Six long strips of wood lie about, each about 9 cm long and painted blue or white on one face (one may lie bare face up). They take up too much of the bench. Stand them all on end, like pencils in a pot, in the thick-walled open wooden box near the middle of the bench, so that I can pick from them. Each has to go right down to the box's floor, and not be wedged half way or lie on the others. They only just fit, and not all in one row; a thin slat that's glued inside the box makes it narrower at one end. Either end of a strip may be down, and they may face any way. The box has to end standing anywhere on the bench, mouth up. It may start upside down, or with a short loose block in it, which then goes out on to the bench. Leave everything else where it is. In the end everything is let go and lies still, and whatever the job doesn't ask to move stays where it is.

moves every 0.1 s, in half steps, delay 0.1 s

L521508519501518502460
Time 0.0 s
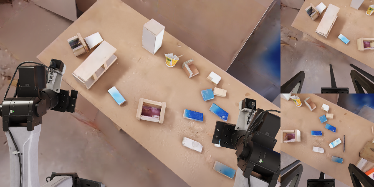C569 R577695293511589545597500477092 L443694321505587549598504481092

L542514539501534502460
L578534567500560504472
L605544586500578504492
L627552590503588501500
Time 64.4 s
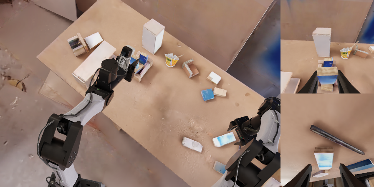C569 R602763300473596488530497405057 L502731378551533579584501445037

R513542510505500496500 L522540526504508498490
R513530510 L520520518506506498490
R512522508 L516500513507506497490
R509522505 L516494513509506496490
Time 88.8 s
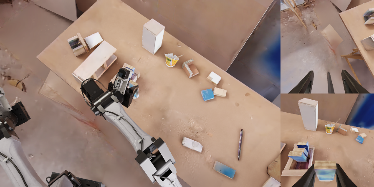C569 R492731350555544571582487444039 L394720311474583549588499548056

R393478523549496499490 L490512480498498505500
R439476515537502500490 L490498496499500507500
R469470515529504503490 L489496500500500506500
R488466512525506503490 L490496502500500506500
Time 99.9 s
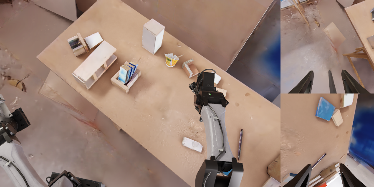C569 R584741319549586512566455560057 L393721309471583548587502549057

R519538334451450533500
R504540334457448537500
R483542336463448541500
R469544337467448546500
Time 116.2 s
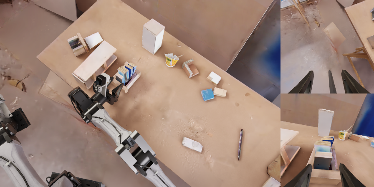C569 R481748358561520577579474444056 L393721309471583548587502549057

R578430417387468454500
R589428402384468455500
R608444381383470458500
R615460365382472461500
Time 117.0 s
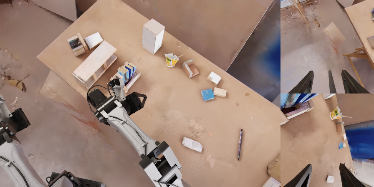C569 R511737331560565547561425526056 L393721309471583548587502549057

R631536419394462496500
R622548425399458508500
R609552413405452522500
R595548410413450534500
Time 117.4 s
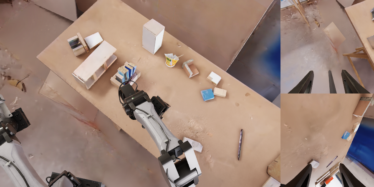C569 R536747320559579516552447568056 L393721309471583548587502549057

R578544402422446546500
R563542398429444554500
R547532405447458548500
R532520415461474542500
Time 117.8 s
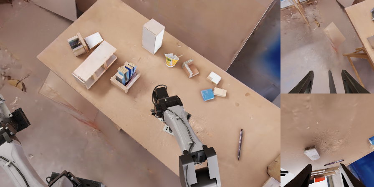C569 R553755304544589492543487589056 L393721309471583548587502549057

R506506448478484531500
R488496470490490524500
R479490485497494519500
R479488485498498516500
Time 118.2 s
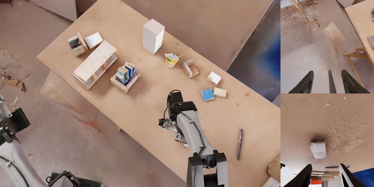C569 R556757299538591487538497592056 L393721309471583548587502549057

R482486484497500514500
R482486482499500513500
R486488482498500510500
R490492482496500506500
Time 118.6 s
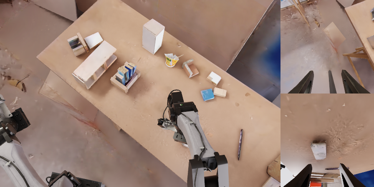C569 R555756299534593489538497593056 L393721309471583548587502549057

R495498487493500503500
R499500487494500500500
R501500491
R500500496
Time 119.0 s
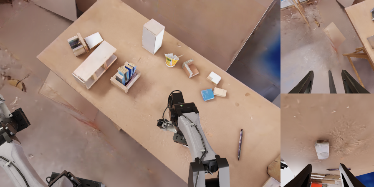C569 R554756298533594487538500592056 L393721309471583548587502549057

hold
hold
hold
hold
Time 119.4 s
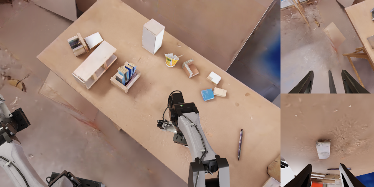C569 R554756297533594486538500592056 L393721309471583548587502549057

R497514499
R493526494
R491538493
R487542501
R488532514507502501500
R491522519509502501500
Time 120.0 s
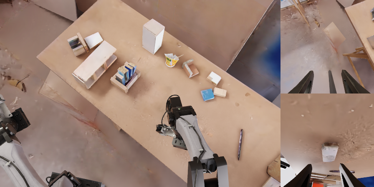C569 R553760293533593483536504593056 L393721309471583548587502549057

R493530520509504501500
R494542518507504501500
R495552515504504500500
R495558515
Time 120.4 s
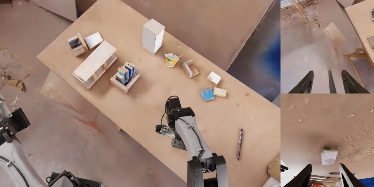C569 R553763294533593484536503593056 L393721309471583548587502549057

R496546517504502500500
R496532517507502501500
R495520519507502501500
R496516517507502501500
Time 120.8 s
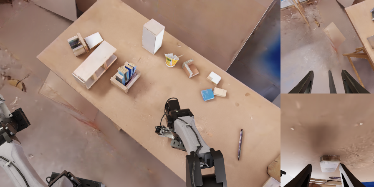C569 R553766294533593485536502593056 L393721309471583548587502549057

R497516514504502500500
R496516512
R498514510
R498510505
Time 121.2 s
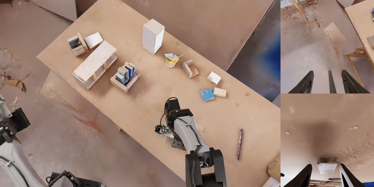C569 R553768295533593486537501593056 L393721309471583548587502549057

R499504503
hold
hold
hold
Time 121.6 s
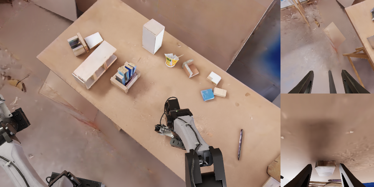C569 R552768296533593487537500593056 L393721309471583548587502549057

hold
R499502498500500500469
R499502498500500500469
R500500500500500500484
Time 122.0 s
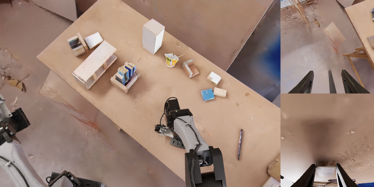C569 R552768296533593486537500593037 L393721309471583548587502549057

R500500500500500500490
R501474491496500500490
R503448481491500499490
R485420500501508508490
R469398524514516518490
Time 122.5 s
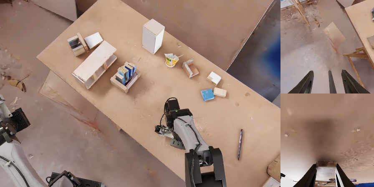C569 R552766294533593483538504592037 L393721309471583548587502549057

R433394584540526539490
R407404624559534558490
R392414641564534569490
R389418649566532574490
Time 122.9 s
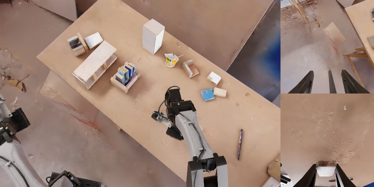C569 R541756309511599500551494586037 L393721309471583548587502549057

R384420663572528578490
R382420679577526580490
R382414679577520585490
R382410673576512588490
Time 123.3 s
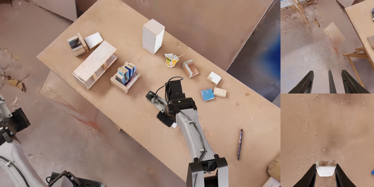C569 R526750329480594528566492575037 L393721309471583548587502549057

R385408650570500590490
R389404629566492590490
R398388603565482588490
R404368588567476587490
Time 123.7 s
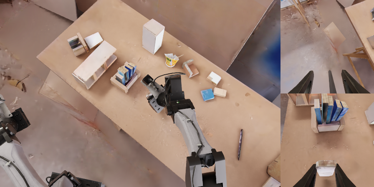C569 R510744345448569549569501572037 L393721309471583548587502549057

R429386562554478566490
R454414541542480548490
R477434527531486528490
R489446520525492518490
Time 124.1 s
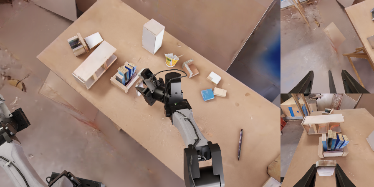C569 R501736351429546553562507578037 L393721309471583548587502549057

R497452519522496512490
R501458517521498509490
R502462516518498508490
R502462516518498506490
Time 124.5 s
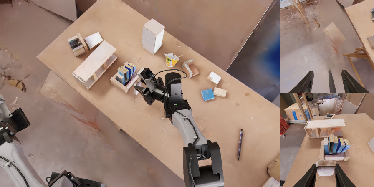C569 R500735351427542553561507579037 L393721309471583548587502549057

R504466516517498504490
R503472512512498504490
R505478511510500502490
R506484508506500500490
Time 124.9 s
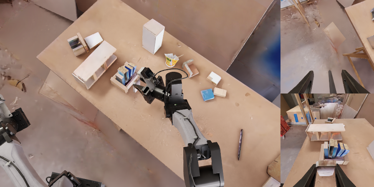C569 R500732352425538554560505580037 L393721309471583548587502549057

R502488506
R502492504
R500492504
R500492504
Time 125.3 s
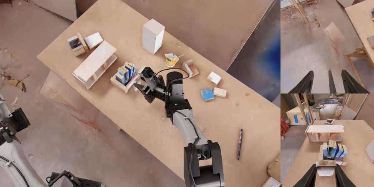C569 R500731353425537555560504580037 L393721309471583548587502549057

R501496502
hold
R501504497
R501504497
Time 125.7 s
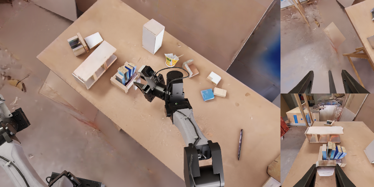C569 R500730353425536555560503580037 L393721309471583548587502549057

R501504497
R501504497
hold
hold
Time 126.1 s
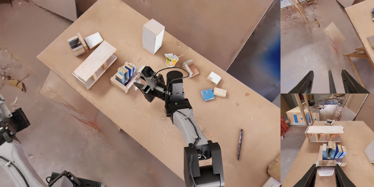C569 R500730353425537555560503580037 L393721309471583548587502549057

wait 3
R482502518501502502490
R462504538
R444508558500502504490
R427520565498500505490
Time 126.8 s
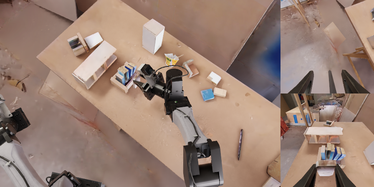C569 R497729358425535555560502580036 L393721309471583548587502549057

R438536548498500505490
R456544536502500504490
R478534520
R488514518505504502490
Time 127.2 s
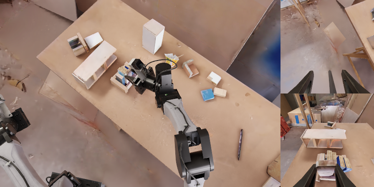C569 R490736362423536552557504582036 L393721309471583548587502549057

R488498514505504502490
R488494514505504502490
R489496511505504502490
R489496511505504502490
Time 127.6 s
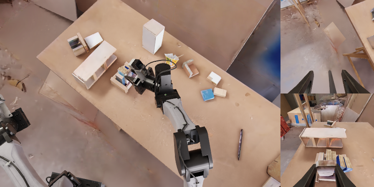C569 R490735363423535554558503581037 L393721309471583548587502549057

R490500508
R492504506
R497506503
R499504503
